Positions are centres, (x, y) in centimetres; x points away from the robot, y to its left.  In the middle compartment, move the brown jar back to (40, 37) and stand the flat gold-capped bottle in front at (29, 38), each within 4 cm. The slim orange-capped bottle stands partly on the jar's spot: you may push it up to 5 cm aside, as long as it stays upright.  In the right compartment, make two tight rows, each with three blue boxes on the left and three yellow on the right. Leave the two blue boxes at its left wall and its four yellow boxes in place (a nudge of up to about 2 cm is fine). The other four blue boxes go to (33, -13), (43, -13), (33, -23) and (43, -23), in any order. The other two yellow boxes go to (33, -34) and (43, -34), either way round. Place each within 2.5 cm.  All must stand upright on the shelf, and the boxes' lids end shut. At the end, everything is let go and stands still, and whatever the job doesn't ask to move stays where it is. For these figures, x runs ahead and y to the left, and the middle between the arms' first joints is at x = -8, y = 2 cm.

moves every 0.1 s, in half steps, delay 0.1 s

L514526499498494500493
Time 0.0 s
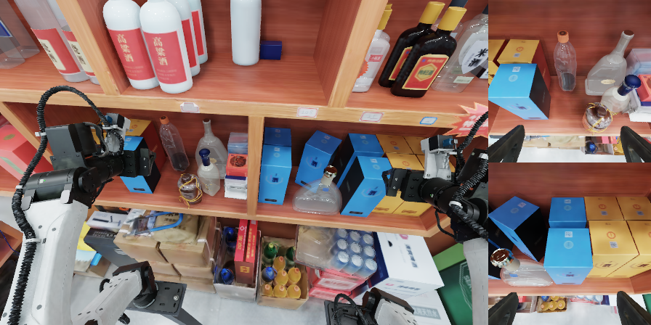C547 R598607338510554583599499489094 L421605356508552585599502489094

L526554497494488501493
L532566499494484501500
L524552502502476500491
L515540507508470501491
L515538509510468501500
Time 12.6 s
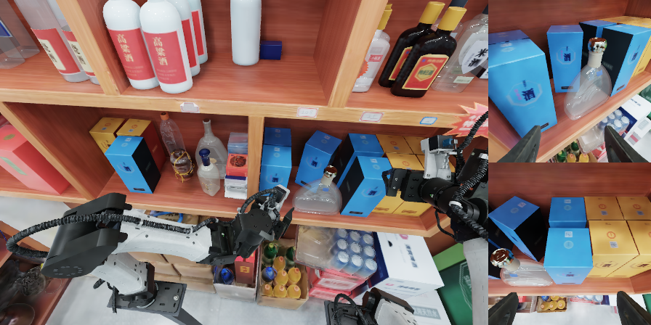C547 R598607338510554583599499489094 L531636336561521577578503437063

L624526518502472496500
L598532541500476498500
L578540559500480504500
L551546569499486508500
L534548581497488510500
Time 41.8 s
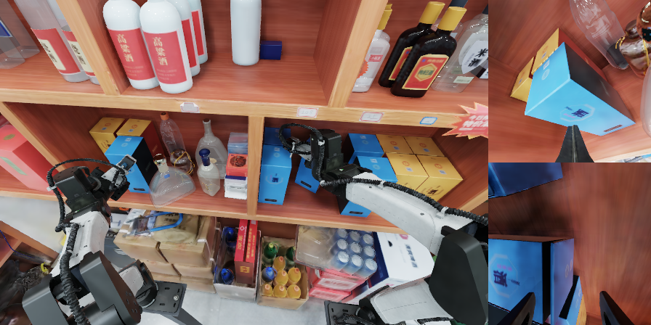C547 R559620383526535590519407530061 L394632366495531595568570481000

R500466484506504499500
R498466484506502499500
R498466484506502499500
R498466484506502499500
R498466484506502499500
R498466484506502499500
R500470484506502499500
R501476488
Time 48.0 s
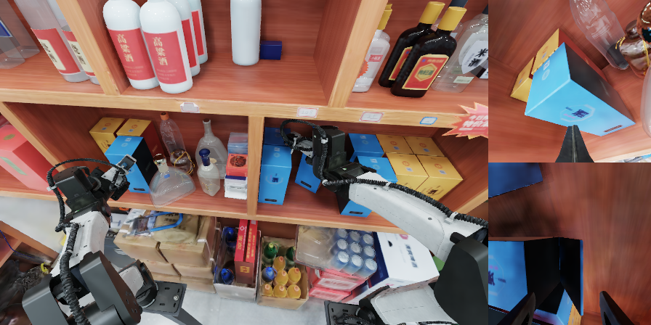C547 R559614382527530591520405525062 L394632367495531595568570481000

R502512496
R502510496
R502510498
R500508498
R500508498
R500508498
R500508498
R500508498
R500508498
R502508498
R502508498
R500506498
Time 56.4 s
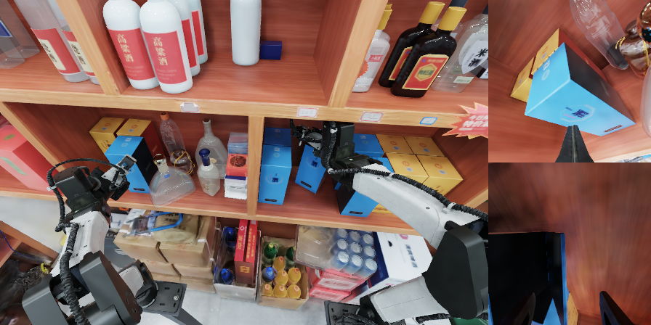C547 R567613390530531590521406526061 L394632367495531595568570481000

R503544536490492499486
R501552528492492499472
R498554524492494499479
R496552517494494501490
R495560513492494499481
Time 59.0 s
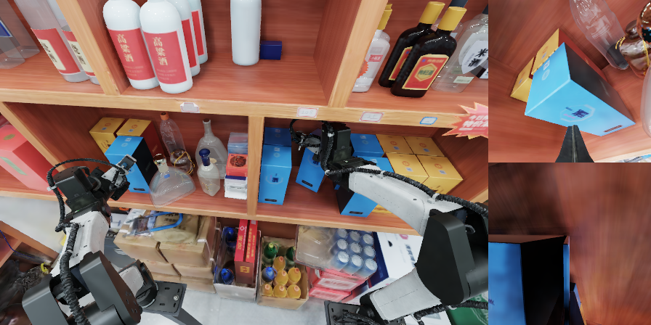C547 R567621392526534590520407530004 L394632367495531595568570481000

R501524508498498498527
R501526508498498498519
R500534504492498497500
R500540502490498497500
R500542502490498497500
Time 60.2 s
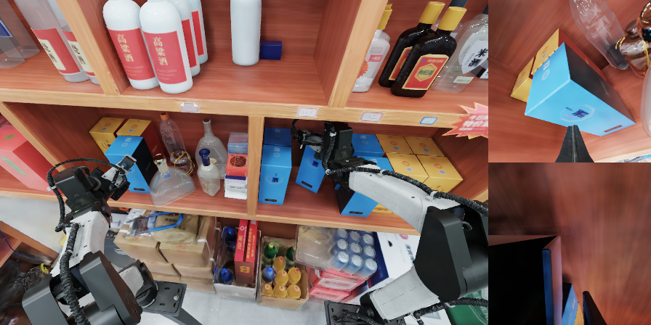C547 R569621394528532591520406527030 L394632367495531595568570481000

R511516527492496499500
R506516522492496499470
R502518516492496499470
R501522514492496499489
R501496514
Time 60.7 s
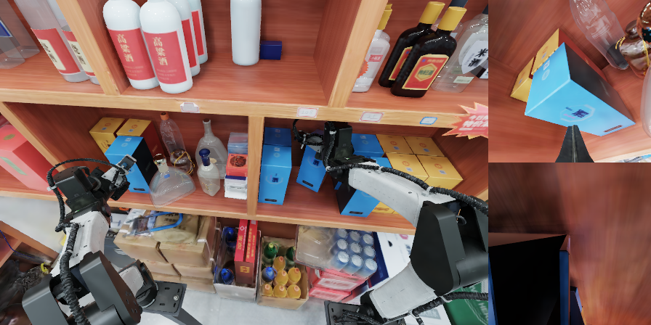C547 R570623395527535590520407531004 L394632367495531595568570481000

R501496514
R501496514
R501496514
R501496514
R501496514
R503496512
R501496510
R499496506
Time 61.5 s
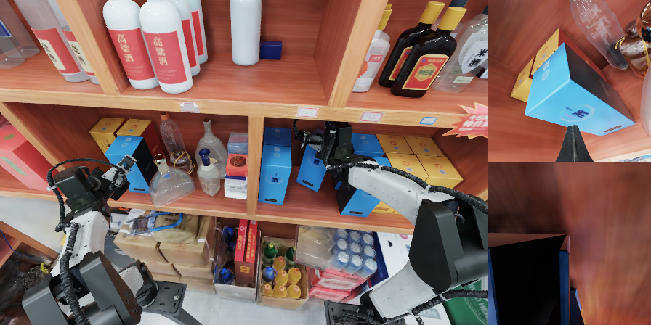C547 R570623396527535590520407531004 L394632367495531595568570481000

R499496506
R499496506
R499496506
R497474506508498503497
R493454507517498504497
R477420510529484511497
R461388514542470516497
R457388512544458516497
R451388509544450514497
R440388508546444514497
R432386505548440513497
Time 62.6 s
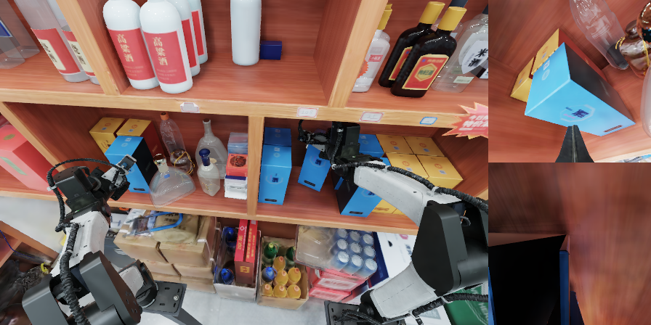C547 R572623397519537591518408534004 L394632367495531595568570481000

R428386501548440513497
R419386498548436513497
R413386494546434514497
R415388490544434516497
R416390488542438516497
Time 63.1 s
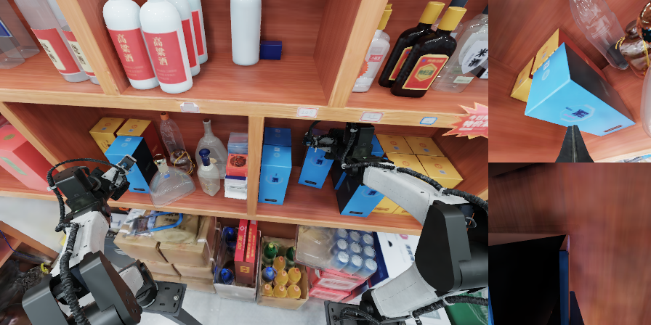C547 R570623398496536593510407536004 L394632367495531595568570481000

R418392488542440518497
R409390497540450522497
R402390504541458526497
R395386512541468530497
R387382515540476534497
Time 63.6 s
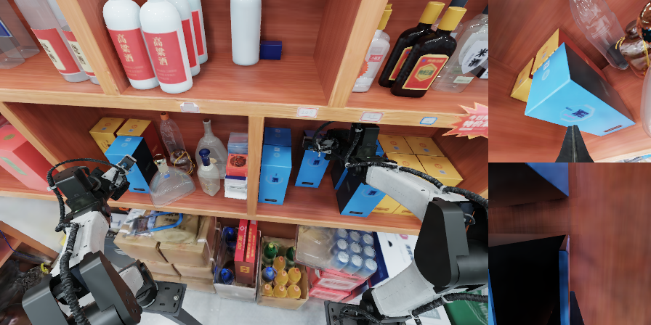C547 R564623399477534591505407536004 L394632367495531595568570481000

R377378518538480539497
R377376520536484541497
R403376511536486539497
R428378503534488537497
R445406497523490534497
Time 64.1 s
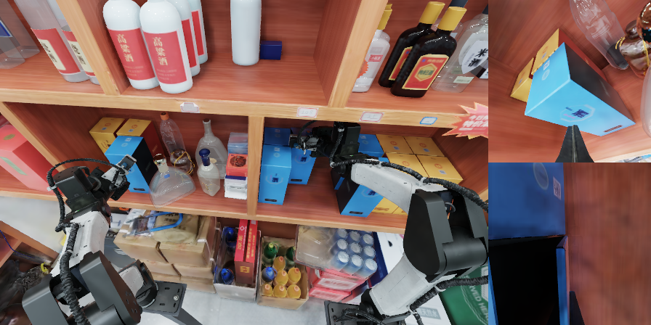C547 R553624402474532591506406534004 L394632367495531595568570481000

R447438495513490533497
R459470494502492522497
R473502491491496509497
R485504491490498499497
R497508490489500489497
R495508490491500491497
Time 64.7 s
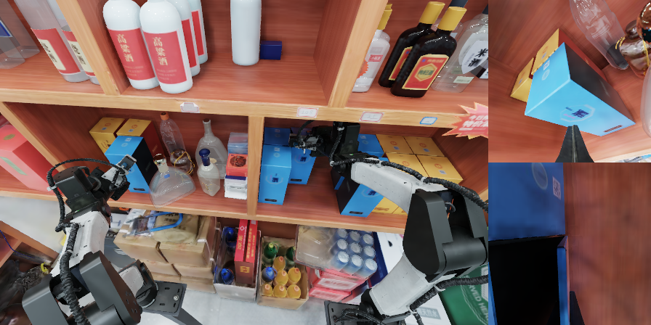C547 R553624402474534591504407536004 L394632367495531595568570481000

R495508490491502495497
R495508490494502497497
R495508490494502499497
R495506490494502499497
R495506490494502499497
R495508490494502499497
R495508490494502499497
R495508490494502499497
R495508490494502499497
R495506490494500499497
R495508490494502499497
R495506490494502499497
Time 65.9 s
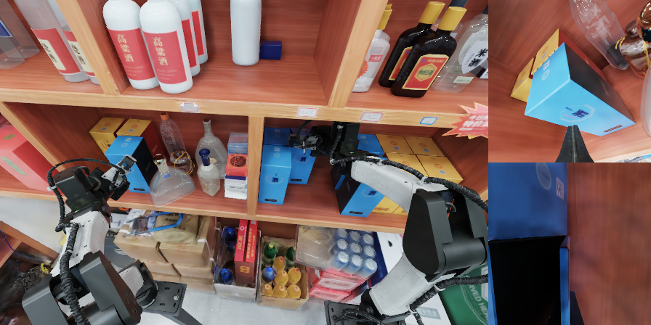C547 R553624402474535590503407537004 L394632367495531595568570481000

R495508490
R495506490
R495508490
R495508490
R495508490
R495508490
R495506490
R495508490
R497508490
R497508490
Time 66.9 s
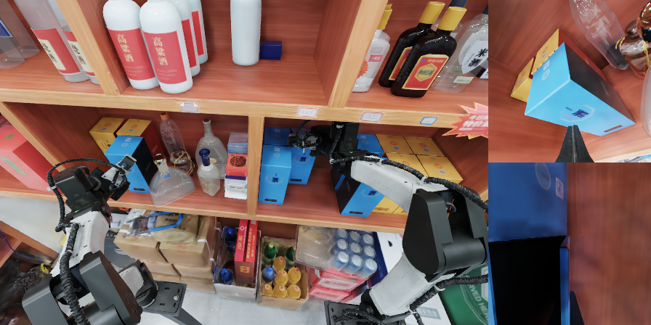C547 R553623402475535590503407537004 L394632367495531595568570481000

R497508490
R497508490
R497498494498500500497
R500490500502500500497
R500490500502500500515
R500490498502500500515
R500490498502500500512
R502490500
R504490500
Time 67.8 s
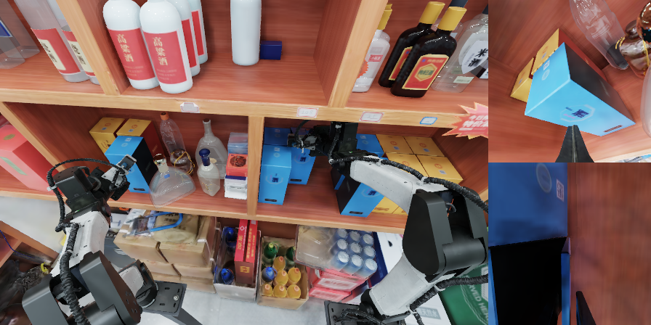C547 R552624402476536590503407537018 L394632367495531595568570481000

R504490500
R505492489512498499500
R506494479522498498500
R512490459522498498500
R516482442518498500500
R520464436516498500500
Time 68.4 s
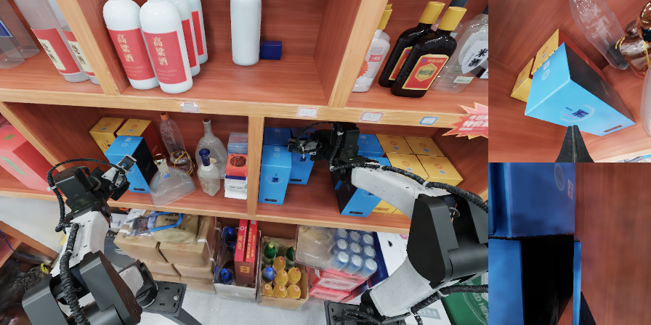C547 R553625398476533591501406534018 L394632367495531595568570481000

R522458434514500503500
R519456448512504519493
R515462464507506535493
R510464483503508552491
R507462493502510562495
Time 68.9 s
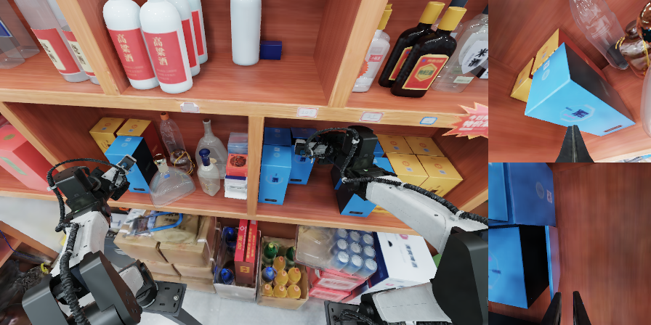C547 R555614388476524594512405527007 L394632367495531595568570481000

R503470528503508554493
R498472559504504544500
R498502562495504527500
R499540552481502514500
R505576528470500503500
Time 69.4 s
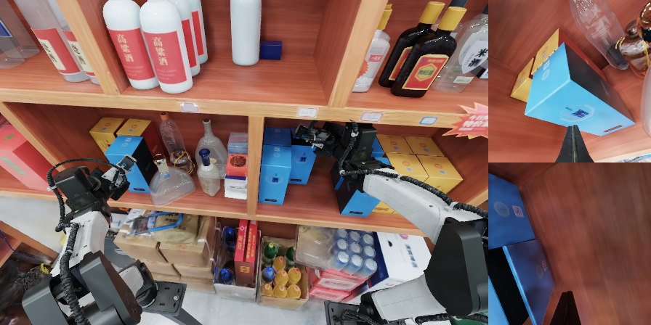C547 R554611394475521595533410528000 L394632367495531595568570481000

R506598516462500498500
R507610509468500499500
R507612507476500500500
R507612505484500502500
R508618501488500501500
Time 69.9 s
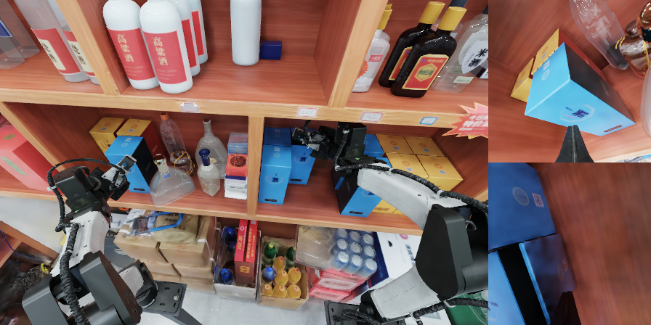C547 R554621396476533591531414539000 L394632367495531595568570481000

R506594503492500503500
R507564505
R510538497490500503500
R513510487488500501500
R517480470488504503500
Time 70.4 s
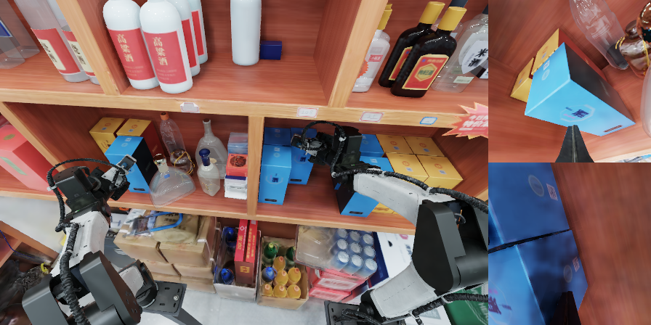C547 R554626396476532592531413538000 L394632367495531595568570481000

R522450456488508503500
R537450428495528507500
R552462411499548508500
R558498394499562510500
R564540389493568511500
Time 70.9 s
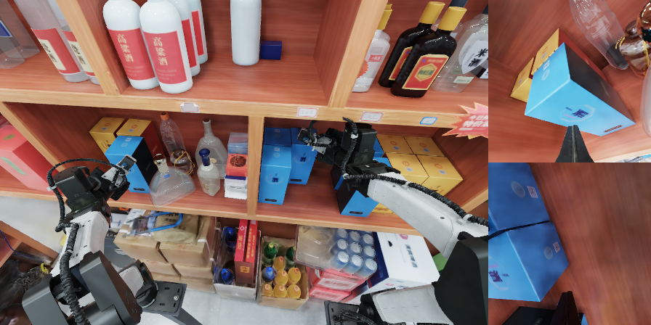C547 R558613382490530595539413531000 L394632367495531595568570481000

R574558392491574511500
R582552394493578511500
R586542389497580508500
R587536387499582508500
R586554393499578506500
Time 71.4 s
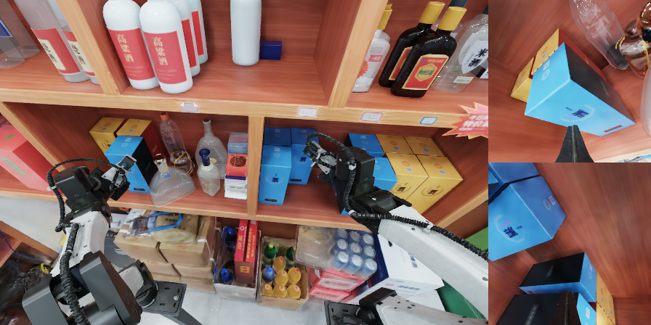C547 R566615361526530592553416512000 L394632367495531595568570481000

R587572401496574504500
R574592437494556499500
R561598468494538497500
R541576486496522496500
R526550495498514500500
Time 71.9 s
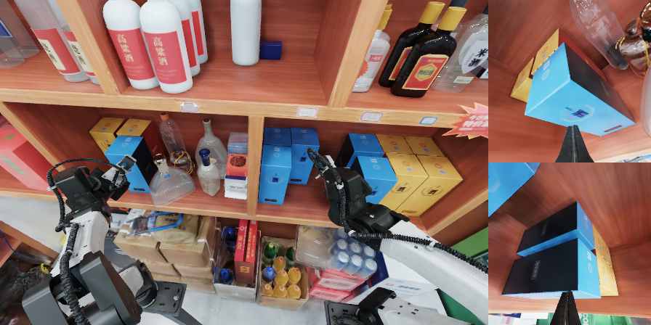C547 R575626350550532581554416500000 L394632367495531595568570481000

R518526502502510502500
R518520502502510502500
R518522502500510502500
R518524500500510500500
R516524500500510500500
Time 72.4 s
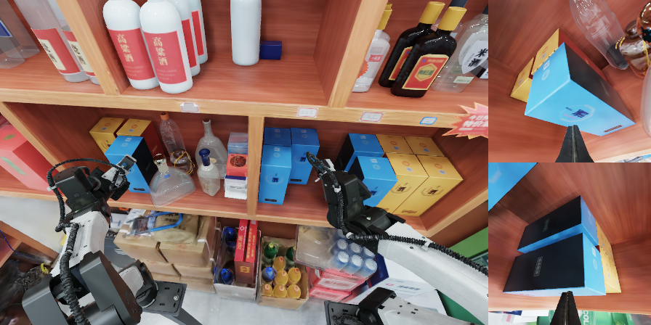C547 R576627350550531581555416498000 L394632367495531595568570481000

R516524502500508500500
R516524502498508500500
R516524502498508500500
R516526500498508500500
R516524500498508500500
R516524500498508500500
R516526500498508500500
R516526500498508500500
R516526500498508500500
R516526500498508498500
R516524500498508498500
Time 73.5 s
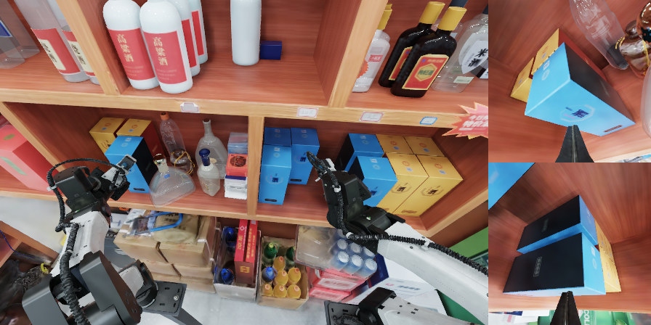C547 R576627350551531580555417497000 L394632367495531595568570481000

R514524501498506498500
R512520501
R512520501
R510520499
R510520499
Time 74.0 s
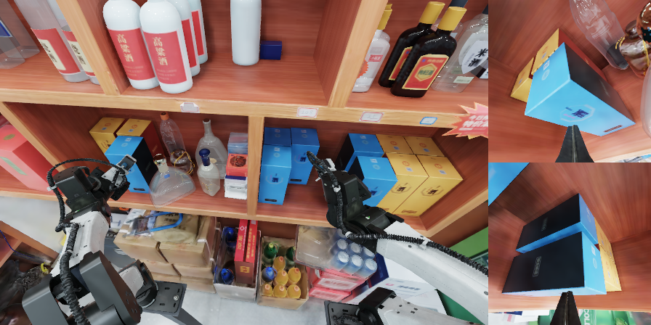C547 R576627350552531580555417496000 L394632367495531595568570481000

R510520499
R510522499
R510520499
R510518499
R510512499
R508512499
R508512499
R508512499
R519518512
R531524525
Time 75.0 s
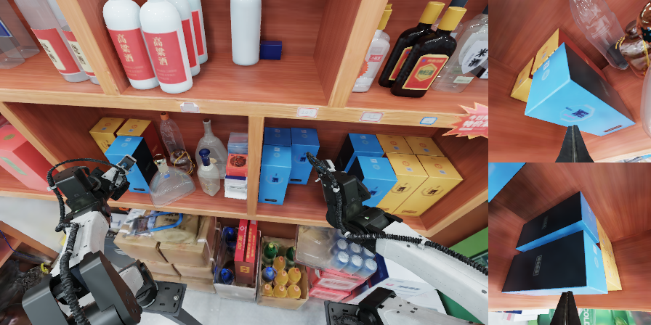C547 R577628350553531579555416496000 L394632367495531595568570481000

R540530538
R533532547
R525528552498492502500
R521524554500488502500
R508518539500488502500
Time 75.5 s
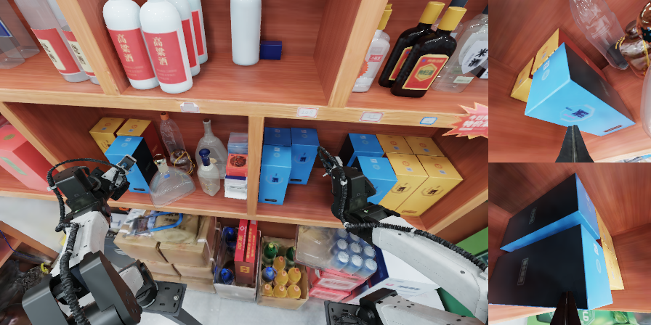C547 R586632357557531576554416494000 L394632367495531595568570481000

R502512524500490502500
R519508508500494500500
R536510502
R542506498
R547498491
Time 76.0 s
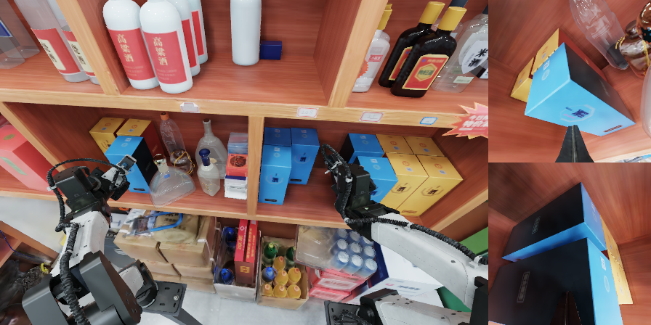C547 R587633361551532580557418497000 L394632367495531595568570481000

R545482488498506496500
R545468488497510494500
R541452486499512494500
R541432488499514494500
R543414488503514494500
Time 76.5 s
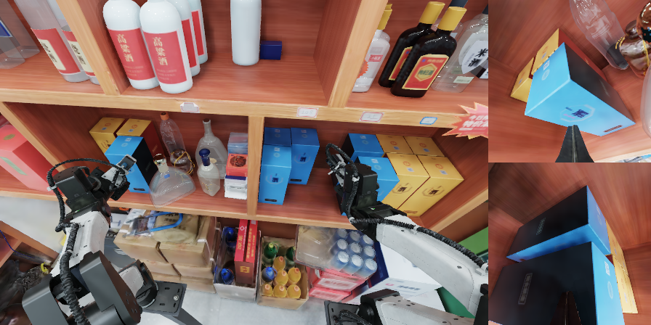C547 R587633361547536581558418503000 L394632367495531595568570481000

R543400490507516493500
R543402486507516493500
R539424484501516494500
R529458483495512492500
R517480484493510495500
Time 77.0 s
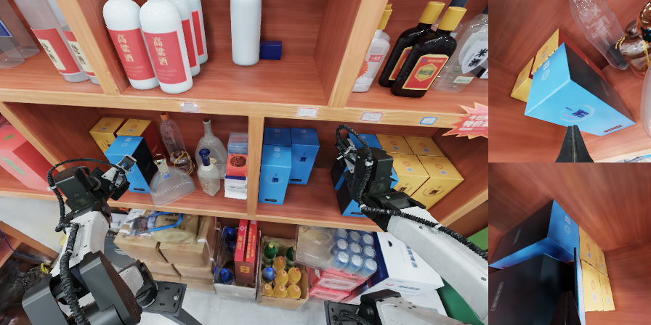C547 R591617362551531580557418495000 L394632367495531595568570481000

R501490488493506495500
R487490491496506496500
R479492494496506496500
R468492499
R478494498498502500519
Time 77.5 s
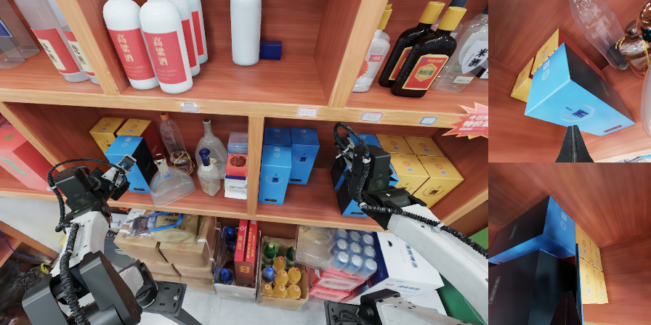C547 R588616360553531579555417496000 L394632367495531595568570481000

R491498493498502500519
R503498488500502500532
R503498486500502500519
R502500484500500500528
R504502480500500500519
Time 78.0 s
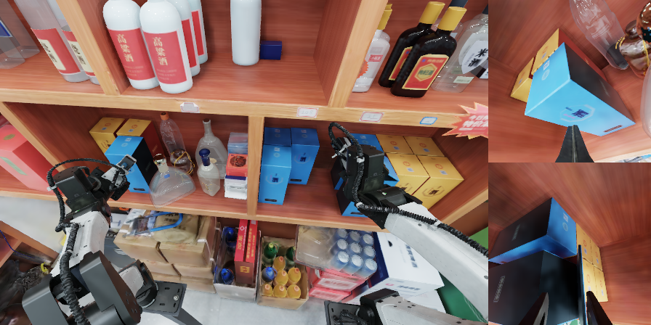C547 R588616360555531578555416495046 L394632367495531595568570481000

R504506478498500500529
R504512476496500500520
R521518484496498500508
R537522488
R548522497496496500493
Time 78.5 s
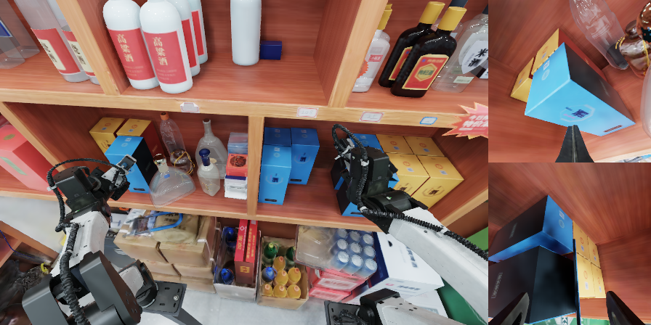C547 R589616357555530577555417494074 L394632367495531595568570481000

R551514509498494500494
R542506516502490502491
R532504519504486502494
R522504518504484502500
R508502517502484502500
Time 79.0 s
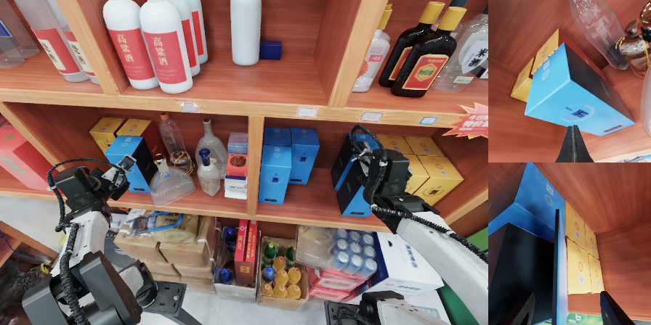C547 R603619357559533574554416493063 L394632367495531595568570481000

R502502516502486502487
R502502516504486502487
R506504516504488502493
R499508514502490500481
R489512513502490500481
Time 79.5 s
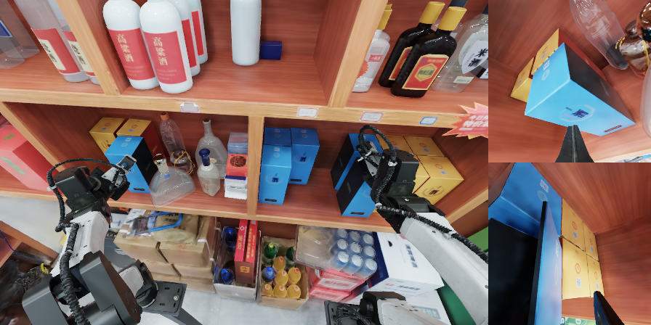C547 R606619358558532575555417493041 L394632367495531595568570481000

R485516513502490500471
R483518514500490500480
R487514513500490500478
R489506511502492500488
R493498511504494500500
